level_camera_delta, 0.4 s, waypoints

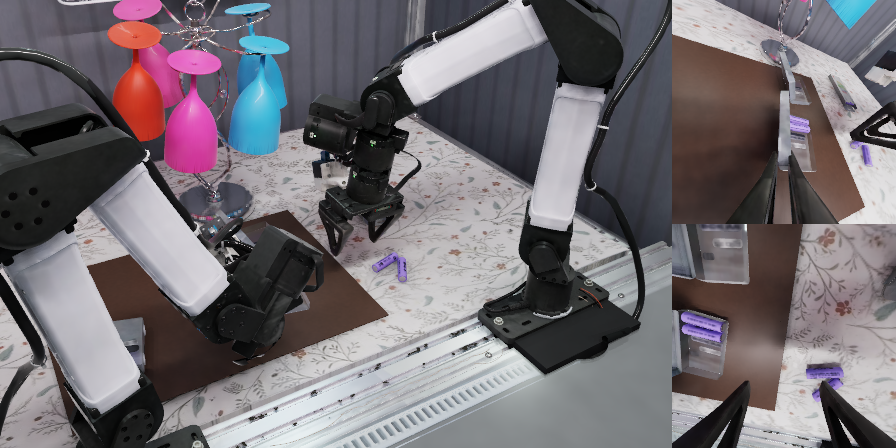R 28 561 835, -16 98 8, 80 8 60, 70. L -111 560 718, -14 44 89, 86 -40 33, 9. Camera 621, 0 54 84, 100 0 0

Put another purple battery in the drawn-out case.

R550520518505485495501 L499500500500500501495
